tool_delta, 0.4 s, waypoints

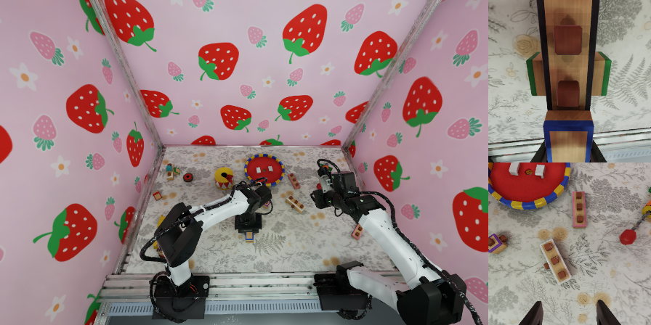R 314 715 417, -17 77 61, 96 0 28, 43. L 34 807 291, 9 99 -15, 100 -9 -2, 31. Camera 904, 1 78 63, 100 -2 0

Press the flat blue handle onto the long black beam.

R500500500500500500501 L493485522510494495469
